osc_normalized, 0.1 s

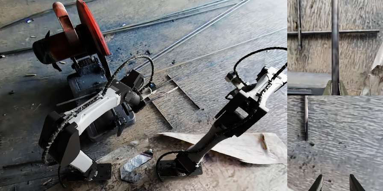R 308 -491 128, 36 24 -90, 53 -85 -2, 38. L 274 -41 129, 19 -37 -91, -87 -50 2, 11. Camera -101 -32 842, 52 -3 -86, -5 -100 0

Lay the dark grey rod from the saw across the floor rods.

[0.000, 0.000, 0.000, 0.000, 0.000, 0.000, 0.18, 0.035, -0.066, -0.047, -0.008, 0.007, -0.002, 1.00]
